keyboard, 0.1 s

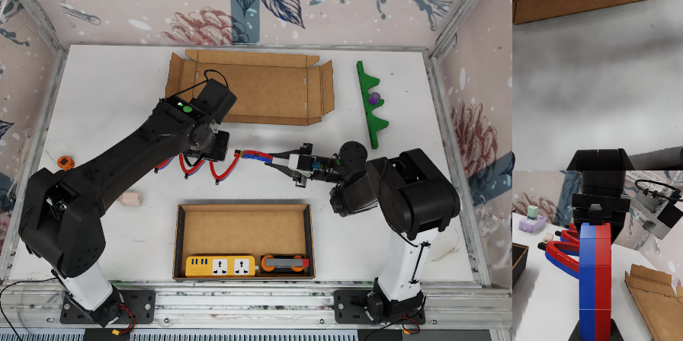R 51 735 332, -98 0 18, 17 -36 92, 18. L -91 737 357, 5 96 27, 98 1 -20, 26. Camera 847, 2 92 38, 100 -2 0

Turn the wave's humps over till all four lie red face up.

R> i10 l2 x18 L> x26
